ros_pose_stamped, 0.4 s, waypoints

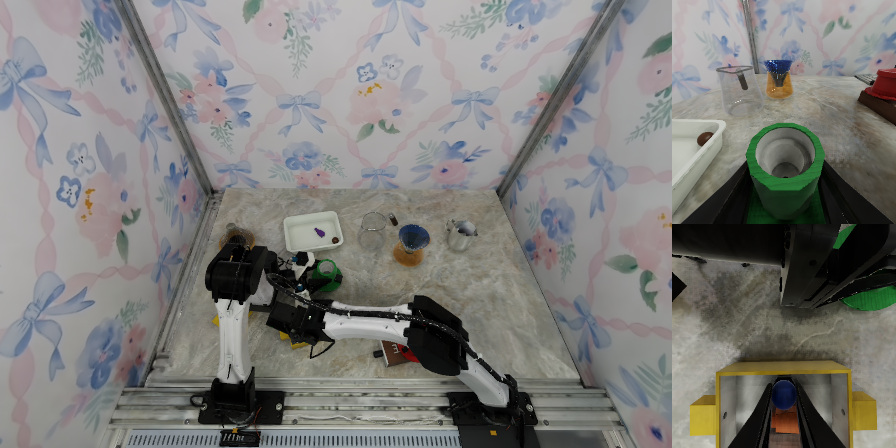R 204 160 22, 42 13 -90, 28 -96 0, 24. L 359 113 44, 25 -96 -9, -97 -25 0, 58. Camera -120 83 879, 63 0 -78, 0 -100 1
right_pose: {position: {x: 0.2043, y: 0.1602, z: 0.0223}, orientation: {x: -0.964, y: -0.139, z: -0.223, w: 0.034}}
right_gripper: {position: 0.0238}
left_pose: {position: {x: 0.3587, y: 0.1129, z: 0.0440}, orientation: {x: 0.584, y: -0.453, z: 0.534, w: 0.411}}
left_gripper: {position: 0.0581}

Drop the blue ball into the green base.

right_pose: {position: {x: 0.2040, y: 0.1588, z: 0.0640}, orientation: {x: -0.964, y: -0.140, z: -0.222, w: 0.033}}
right_gripper: {position: 0.0000}
left_pose: {position: {x: 0.3587, y: 0.1129, z: 0.0440}, orientation: {x: 0.583, y: -0.453, z: 0.535, w: 0.411}}
left_gripper: {position: 0.0175}
